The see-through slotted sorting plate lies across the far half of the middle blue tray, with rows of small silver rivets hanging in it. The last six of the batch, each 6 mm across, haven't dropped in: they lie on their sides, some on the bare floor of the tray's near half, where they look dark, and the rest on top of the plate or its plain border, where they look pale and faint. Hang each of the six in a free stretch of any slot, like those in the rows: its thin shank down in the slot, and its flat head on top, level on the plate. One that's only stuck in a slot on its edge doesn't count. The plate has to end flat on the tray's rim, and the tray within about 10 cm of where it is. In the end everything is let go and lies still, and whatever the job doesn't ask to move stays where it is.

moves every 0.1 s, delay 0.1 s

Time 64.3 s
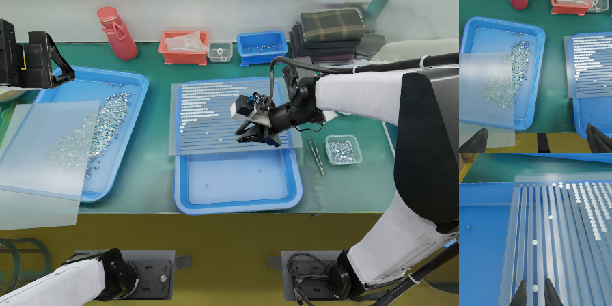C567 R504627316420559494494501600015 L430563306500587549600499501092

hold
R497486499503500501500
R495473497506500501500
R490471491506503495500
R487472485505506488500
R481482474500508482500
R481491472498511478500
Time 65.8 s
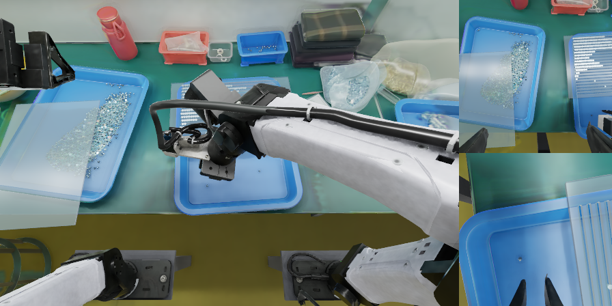C567 R485623291470595500512503599015 L430563306500587549600499501092

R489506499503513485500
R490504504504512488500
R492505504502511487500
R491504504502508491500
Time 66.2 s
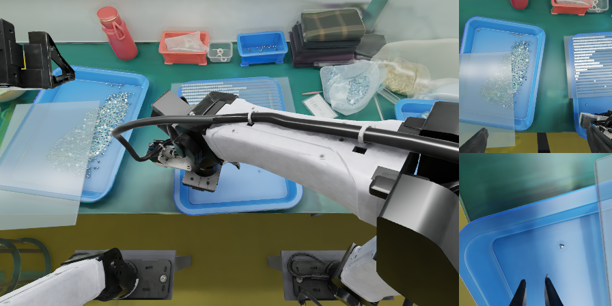C567 R483628289488599500522503597015 L430563306500587549600499501092

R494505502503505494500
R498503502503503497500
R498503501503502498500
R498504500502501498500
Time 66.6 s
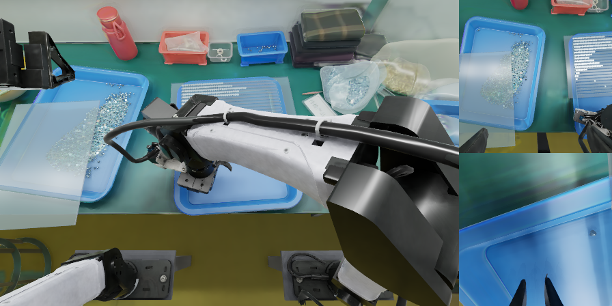C567 R483631289493600499526502597015 L430563306500587549600499501092

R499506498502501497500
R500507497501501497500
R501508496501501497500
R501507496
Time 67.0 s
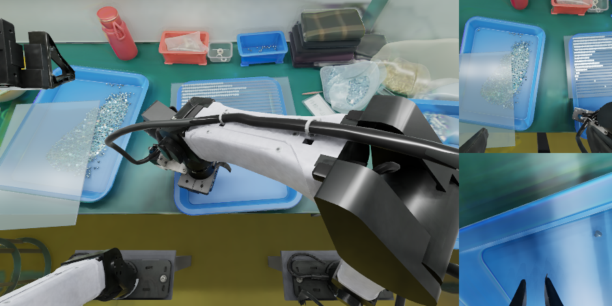C567 R484633288496600499527503596015 L430563306500587549600499501092

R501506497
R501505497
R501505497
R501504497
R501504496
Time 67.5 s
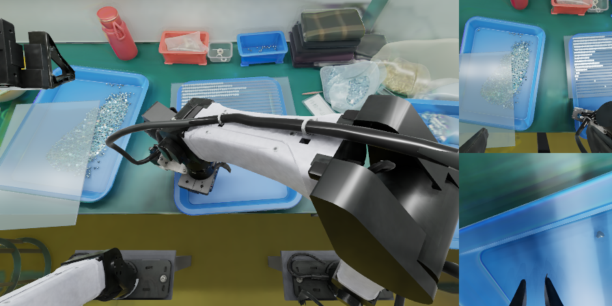C567 R484633288496600499528502596015 L430563306500587549600499501092

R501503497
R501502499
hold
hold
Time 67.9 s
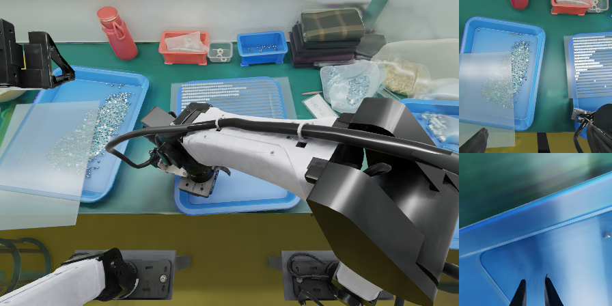C567 R484634288497600500528501596015 L430563306500587549600499501092

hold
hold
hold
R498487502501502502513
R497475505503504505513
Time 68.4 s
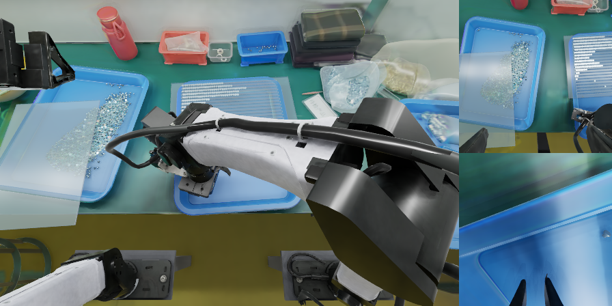C567 R484634288498600500528501596021 L430563306500587549600499501092

R499471506504511507519
R502467508505518509513
R506469510505523509519
R511476509503526508514
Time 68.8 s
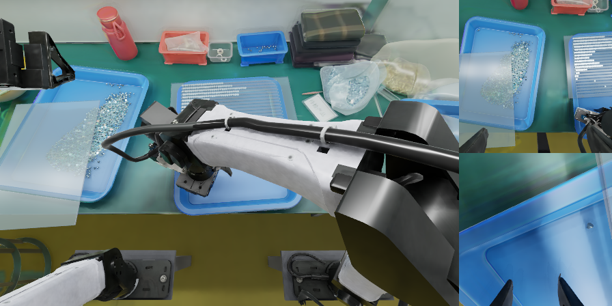C567 R484629288493600503537500593043 L430563306500587549600499501092

R514481512503527507520
R514482514504528508514
R514482515505528508519
R515483516506528508513
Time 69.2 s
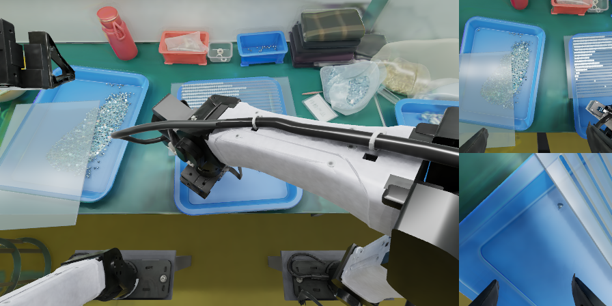C567 R487626290489599508559500581070 L430563306500587549600499501092

R516485516506528507506
R517486516506528506500
R517487516506529506500
R517488517507529506500
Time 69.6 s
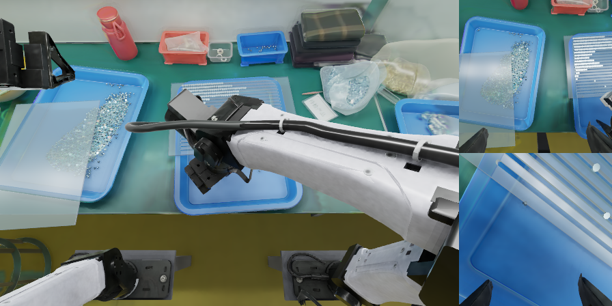C567 R491625294487598515578500563079 L430563306500587549600499501092

R517489516507529505500
R517490516507529505500
R515492515508529505500
R514493514508529504500
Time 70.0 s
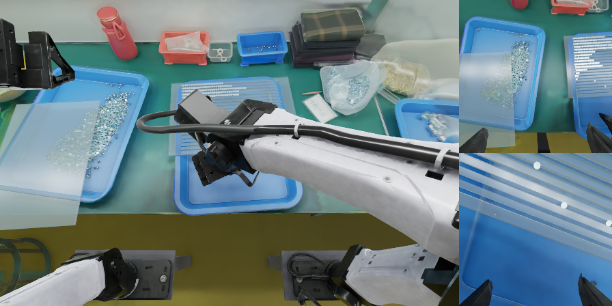C567 R496625297490596524593501537079 L430563306500587549600499501092

R513495512508527503500
R511496511508525503500
R510499509506518502500
R507501507504512501500
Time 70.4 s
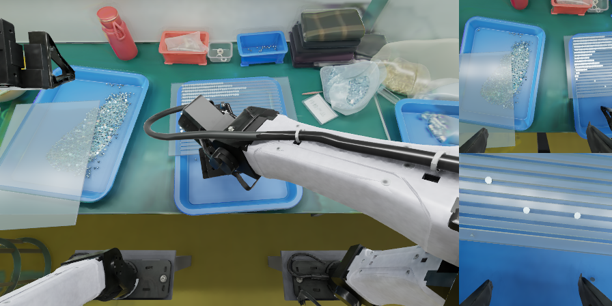C567 R499627299495595531599500516079 L430563306500587549600499501092

R505502505503507500500
R504504504502505499500
R504506503501503498500
R504508503500503498500
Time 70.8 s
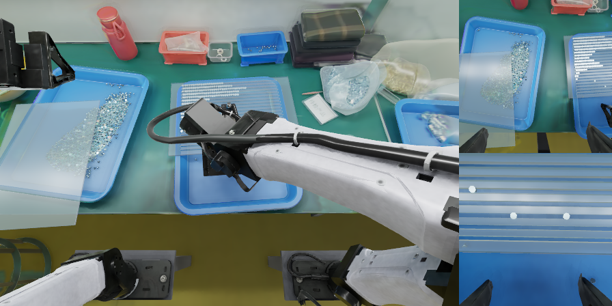C567 R500628300496594533600501509079 L430563306500587549600499501092

R504508503
R504505503
R504502503
R503500503
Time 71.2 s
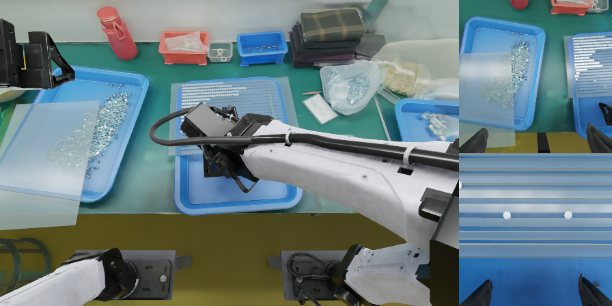C567 R500631300498595532600500508079 L430563306500587549600499501092

R503499503
R503499503
R503499503
R502500502
hold
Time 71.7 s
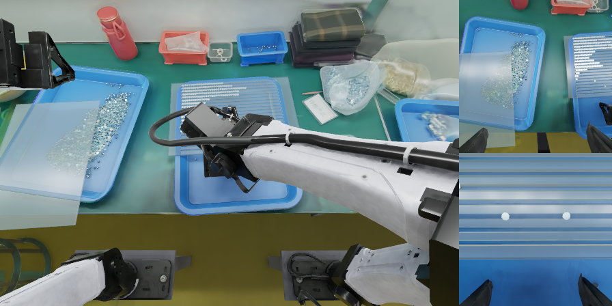C567 R500631300498595533600499507079 L430563306500587549600499501092

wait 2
R495494509502500501500
R490488518503500503500
R490488521503500503500
R489486523504499504500
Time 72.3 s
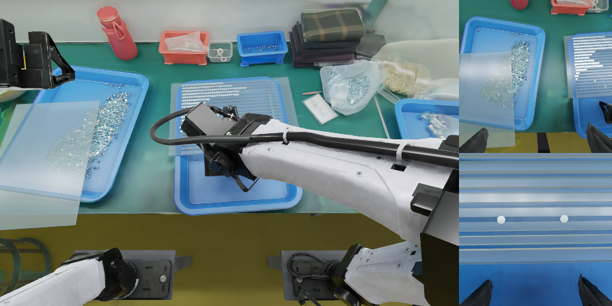C567 R500631302499594533600499506079 L430563306500587549600499501092

R490487521503498503500
R491487520502498503500
R490486520502498503500
R490485521502498503500
